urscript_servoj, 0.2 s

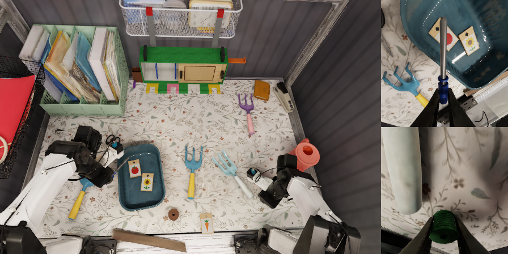R joints -18 76 32 -47 0 -60, 164 -354 16, -2 1 -100, 69 -73 -2, 37. L joints -7 82 58 -66 10 29, 226 241 106, -4 -20 -98, -58 -79 18, 16. Camera 12 -1 908, 46 -7 -89, -4 -100 5
servoj([-0.3163, 1.3244, 0.5660, -0.8226, 0.0014, -1.0513]) # right
rq_move(153) # right
servoj([-0.1187, 1.4368, 1.0157, -1.1593, 0.1780, 0.5063]) # left
rq_move(210) # left

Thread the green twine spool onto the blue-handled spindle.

rq_move(255) # right
servoj([-0.1462, 1.5496, 1.1524, -1.1582, 0.1539, 0.6943]) # left
rq_move(255) # left
